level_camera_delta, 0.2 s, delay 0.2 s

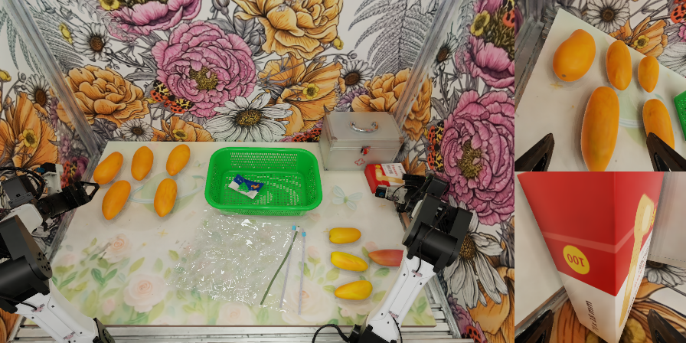R 523 846 658, 10 53 84, 6 -85 53, 89. L -526 756 566, 26 53 81, 87 -49 4, 89. Camera 878, 1 76 65, 100 -1 0

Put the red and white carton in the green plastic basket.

R498502505499499501501 L500500500500500500499
